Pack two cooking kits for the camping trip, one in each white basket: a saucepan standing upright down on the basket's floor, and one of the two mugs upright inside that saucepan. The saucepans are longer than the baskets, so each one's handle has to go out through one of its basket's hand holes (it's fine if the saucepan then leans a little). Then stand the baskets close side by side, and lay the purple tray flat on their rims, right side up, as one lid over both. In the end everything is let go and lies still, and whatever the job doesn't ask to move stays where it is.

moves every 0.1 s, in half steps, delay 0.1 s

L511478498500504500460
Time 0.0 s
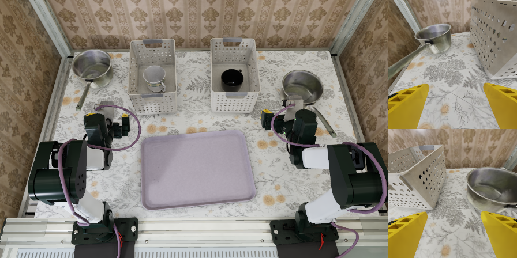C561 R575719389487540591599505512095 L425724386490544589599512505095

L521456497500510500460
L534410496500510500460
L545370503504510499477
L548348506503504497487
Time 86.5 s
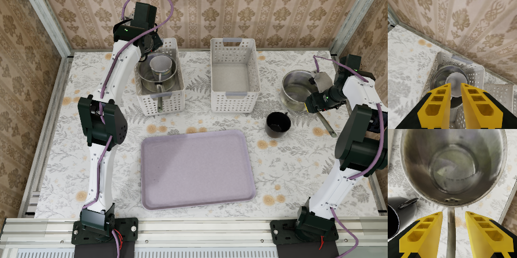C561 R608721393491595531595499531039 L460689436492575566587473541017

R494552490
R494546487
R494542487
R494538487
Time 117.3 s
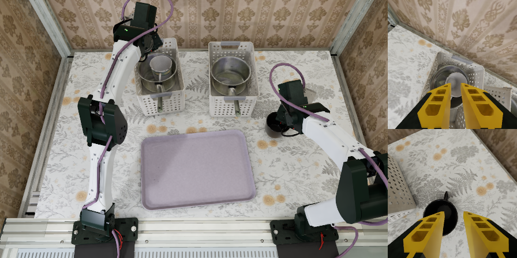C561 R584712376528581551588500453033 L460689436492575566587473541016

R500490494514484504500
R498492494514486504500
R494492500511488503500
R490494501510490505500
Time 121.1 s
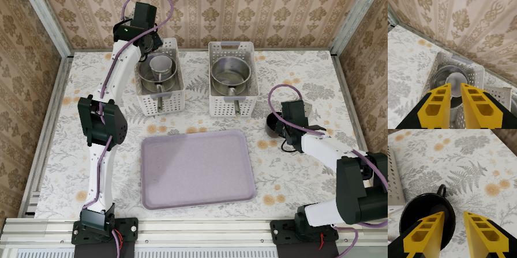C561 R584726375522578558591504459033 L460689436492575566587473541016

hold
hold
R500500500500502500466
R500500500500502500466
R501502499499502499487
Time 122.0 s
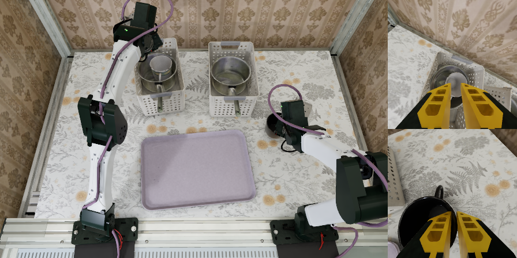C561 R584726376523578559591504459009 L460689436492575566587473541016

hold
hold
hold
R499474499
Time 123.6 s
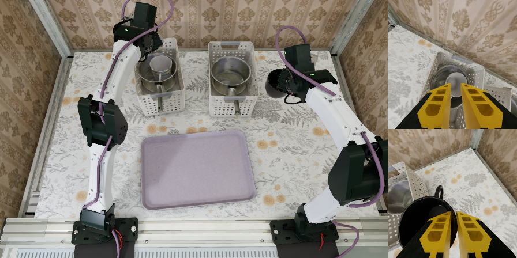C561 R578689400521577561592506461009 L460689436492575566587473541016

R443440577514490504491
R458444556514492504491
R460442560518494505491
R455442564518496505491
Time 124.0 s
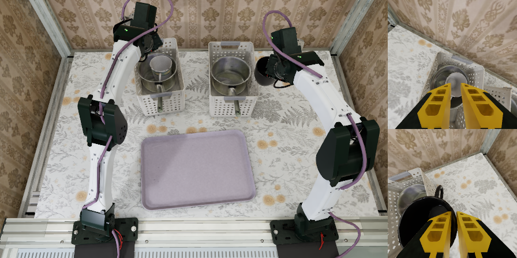C561 R571688408518578561594505466009 L460689436492575566587473541016

R441440579521496505491
R431446582522496507491
R433450575522498507491
R440452572522498507491
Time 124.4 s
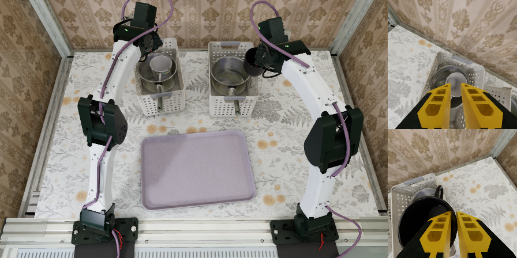C561 R560688419514576563595507470009 L460689436492575566587473541016

R442454567522500507491
R445456562521500505491
R449456554521500505491
R458456546521500505491
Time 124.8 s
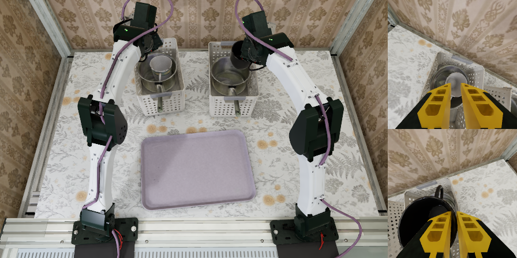C561 R550689427511575565596509472009 L460689436492575566587473541016

R467456538521502505491
R475454535521504505491
R480452531521504505491
R483452529521502505491
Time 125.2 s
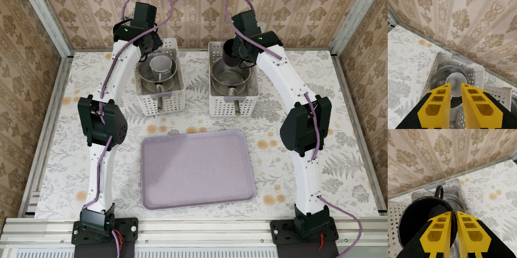C561 R544690430511574566596510473009 L460689436492575566587473541016

R484452527518502505491
R483450529519502507491
R484450530521502505491
R484454525518502505491
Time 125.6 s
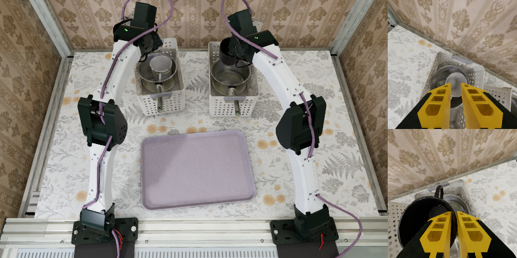C561 R542691432510574567596511473009 L460689436492575566587473541016

R489452523518502505491
R493448522518502505491
R497448518518502505491
R499448520518502505491
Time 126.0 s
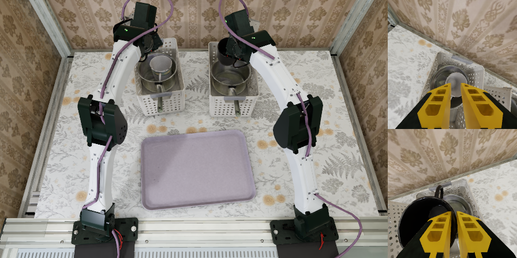C561 R541691432510574567596510474009 L460689436492575566587473541016

R499448520518502505491
R499448520518502505491
R499452517518502505491
R499466514514502504491
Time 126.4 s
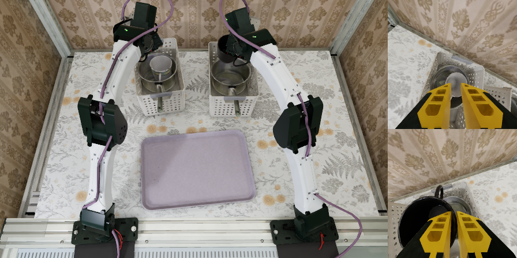C561 R541688433510571569596512474009 L460689436492575566587473541016

R499476511511502503491
R500480506508502503491
R498484504507500502491
R500486500
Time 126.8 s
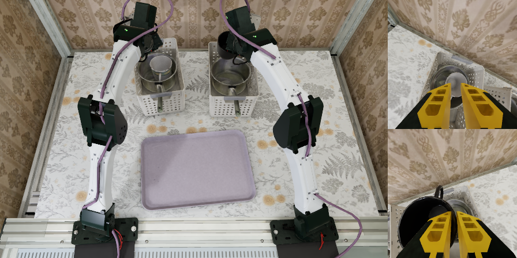C561 R540686435510569572595514474009 L460689436492575566587473541016

R501490499
R502494496
R502496493
R502494493
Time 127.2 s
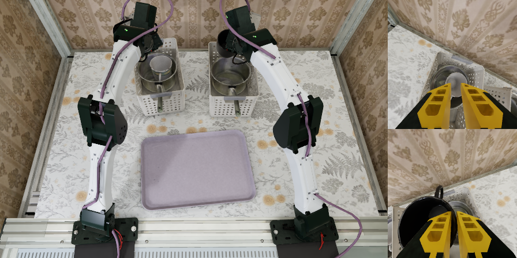C561 R540687435510568572595515474009 L460689436492575566587473541016

R503490495
R502484496
R502486496
R500492497
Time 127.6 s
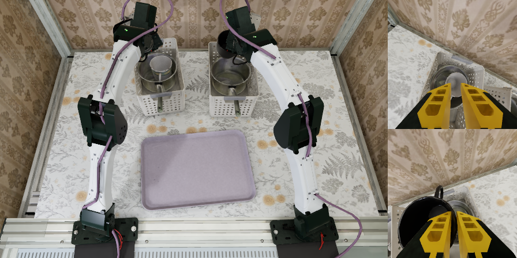C561 R540685435509568573595515474009 L460689436492575566587473541016

hold
R500508500
R500510500
R500508500
R500508500
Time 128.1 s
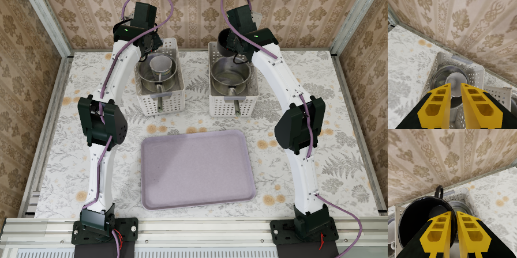C561 R541685434509568573595515474009 L460689436492575566587473541016

R499506501
R499506501
R497518497497508503491
R496530496497518505491
R495560494493522507491
R495590491486524505491
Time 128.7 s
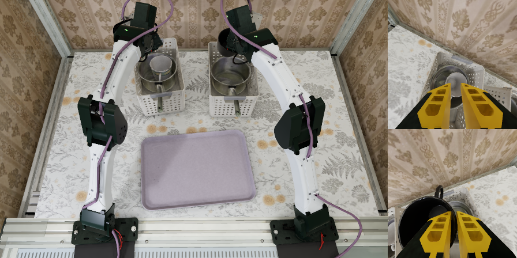C561 R540685434511567573594517470009 L460689436492575566587473541016

R496594493484520503491
R499606499482514500491
R503624500478510496491
R501634501475508493491
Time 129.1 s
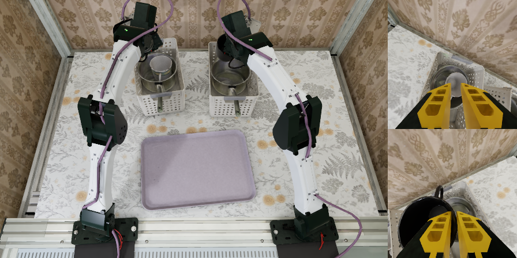C561 R540692432514571569592517464009 L460689436492575566587473541016

R503640503475506493491
R503630503476506494491
R503612500479504495491
R500598503483504496491
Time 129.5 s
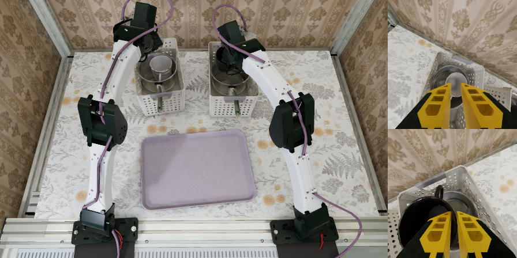C561 R540706432517576562592510462009 L460689436492575566587473541016

R499590501483504496491
R499586501485504498491
R499578501486504496491
R497566503487504498491
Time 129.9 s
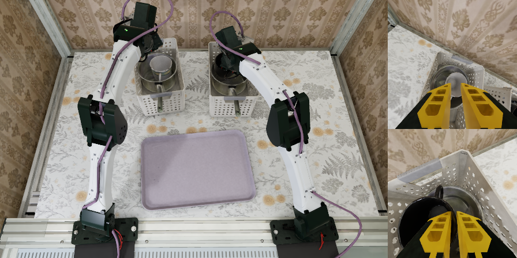C561 R540713432519579559592507461009 L460689436492575566587473541016

R498556504489504499491
R498554504489504499491
R500552500487504498491
R499556499486502496491
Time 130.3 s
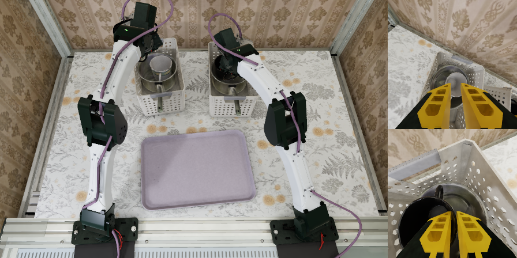C561 R539715434519579558592506461009 L460689436492575566587473541016

R500558497483502496491
R502556496486502496491
R502552493486502496491
R502548490487502498491
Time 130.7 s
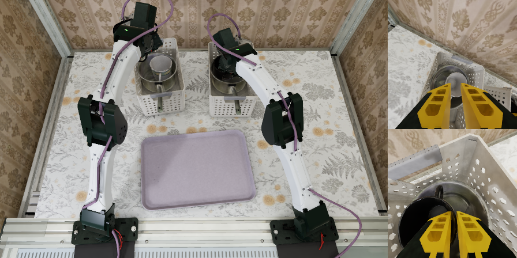C561 R539716434520580557592505461009 L460689436492575566587473541016

R503548492487502498491
R503548492487502498491
R502548490487502498491
R501544492487502498491
R501528492492502499491
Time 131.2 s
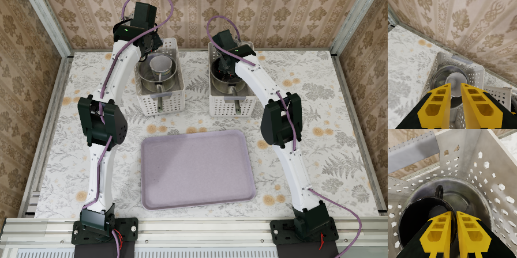C561 R539721434521582554592502460009 L460689436492575566587473541016

R500508494
R499504496
R499504496
R499504496
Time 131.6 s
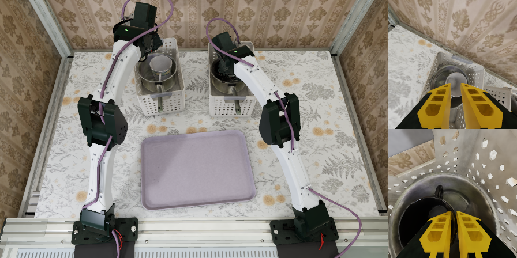C561 R539722434522582553591502459009 L460689436492575566587473541016

R499504496
R500504497
R500502497
R499502496
R499504496
R499502496
R500502497
R500504497
R500502497
R500502497
R500502497
R500502497
hold
R500502497499500499514 L499502499499502501520
R501502499499500499506 L496502496499502501520
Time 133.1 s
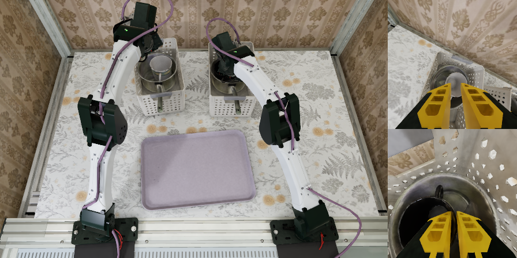C561 R539722434521582553591503459010 L460689436492575566587473541026

L495504494497504503510
R506500500 L495504491496504504500
R504474502504502499500 L494500490497506505500
R504448502508502501500 L492500488497508505500
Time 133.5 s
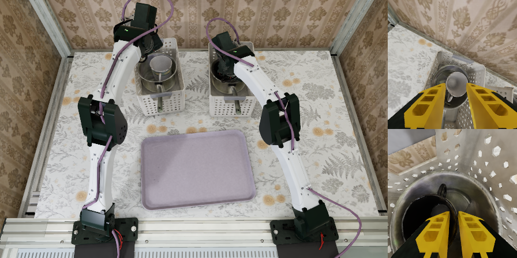C561 R539722433520583552592503460015 L460690436492575565588474541036

R503420503517502504500 L491500487495508507500
R502394506522502507500 L489488488500508506500
R502370506528502510500 L489480491501506504500
R504354507532500512500 L488480489501506504500
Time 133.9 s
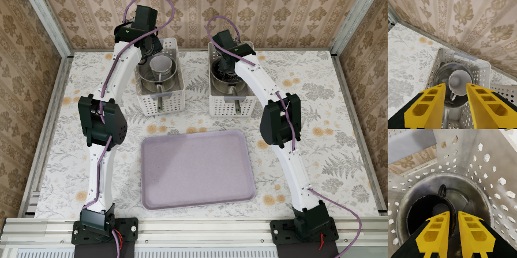C561 R539716433519582554592505460015 L459693435491577563589478539036

R504356504532500512500 L486480491501506504500
R504366504532498512500 L485480489500508506500
R502402509525498510500 L486480491501506504500
R512416495519490512500 L484482488500508506500
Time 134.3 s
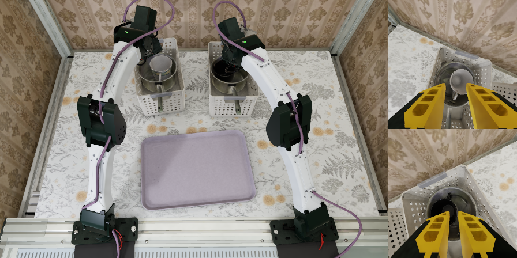C561 R539699432515577563591514461015 L459692434491577563590480538036

R521420484513480515500 L484484485498508504500
R528432465509472516500 L481484485497510505500
R526430463510468520500 L480482483497510505500
R512446450510464523500 L481484482495512507500
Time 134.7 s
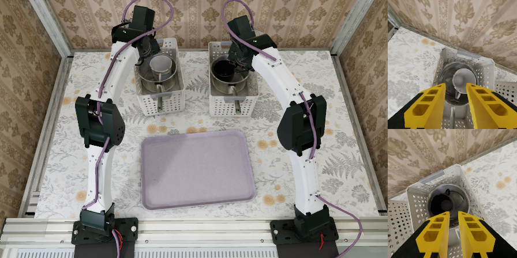C561 R544696424505580559593518468015 L457692433490578562592483536036

R496460442508460525500 L483486478495512507500
R487468461509468519500 L487488479496512504500
R478468460510470520500 L488488481496510504500
R476468455510470523500 L487486485496510504500
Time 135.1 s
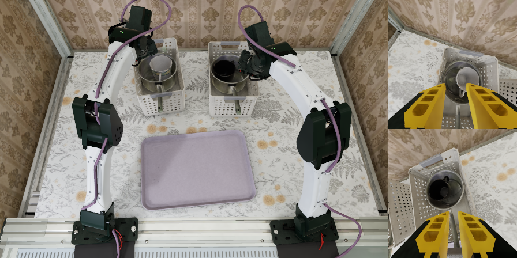C561 R545695414490583555595525480015 L455692432490579561594486533036

R481476439507472523500 L488488484496510504500
R483470435508474525500 L487486482496510504500
R480468435510474526500 L487484482496510504500
R477472429507474526500 L486484481494510502500
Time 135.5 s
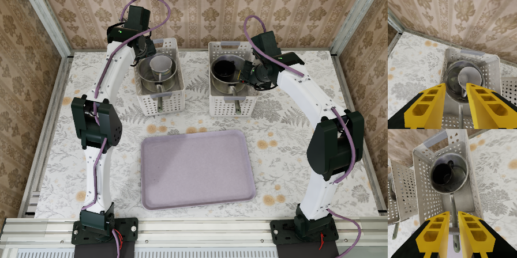C561 R543697401476584548594533488015 L454692432490579561595489530036

R480472456510480520500 L488486481494510502500
R484480455510480520500 L488486481496510501500
R486488448509480522500 L488482481496510501500
R490496429506478524500 L488480481497510503500
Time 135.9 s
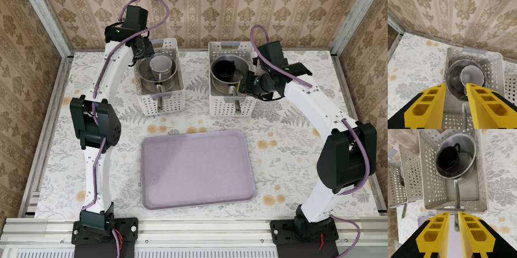C561 R542698390465584542591541494015 L453692431490580559596491528036

R491484454510484520500 L490484482496508501500
R494486457513484521500 L490484482496508501500
R497496454514484519500 L490486482496510501500
R504510441512484519500 L488482484496510501500
